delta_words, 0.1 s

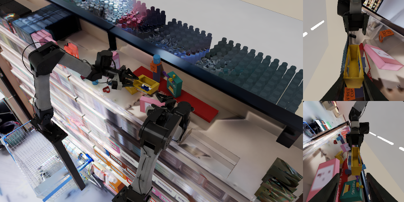R 18 842 738, -66 2 75, 28 -92 26, 62. L -79 835 851, 93 18 -31, -26 93 -26, 36. Camera 1023, 0 75 66, 100 0 0

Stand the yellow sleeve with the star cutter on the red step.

R left 4 down 4 away 18 cw 1 tipleft 1 L left 10 down 2 near 10 tipnear 1 cw 3 close 36
